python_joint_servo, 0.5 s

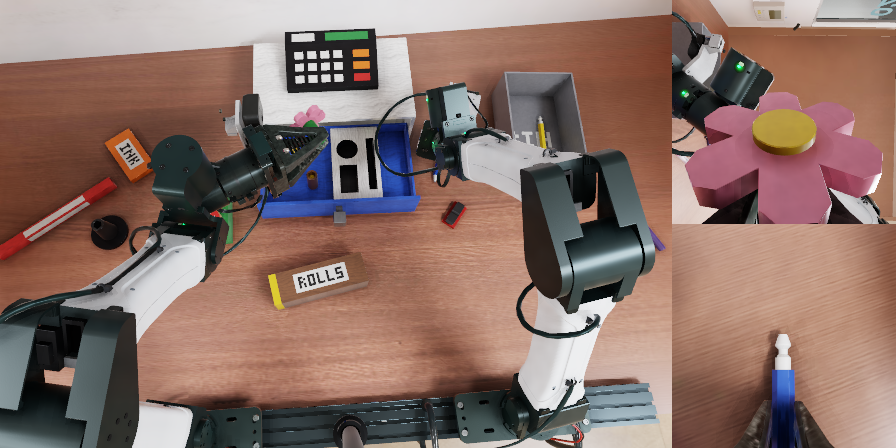R joints 9 124 73 -7 16 25, 494 -210 17, 55 -19 -81, -32 -95 0, 10. L joints -12 96 42 54 54 -90, 379 36 253, 41 -91 0, 0 0 100, 18. Camera 72 30 786, 32 -2 -95, -7 -100 0
right.servo_j([0.156, 2.160, 1.270, -0.115, 0.271, 0.430])
right.gripper.move(0.010)
left.servo_j([-0.203, 1.668, 0.737, 0.935, 0.948, -1.564])
left.gripper.move(0.018)

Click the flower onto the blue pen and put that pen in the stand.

right.servo_j([0.148, 2.024, 1.252, -0.206, 0.143, 0.484])
right.gripper.move(0.000)
left.servo_j([-0.226, 1.629, 0.667, 0.968, 1.020, -1.575])
left.gripper.move(0.000)
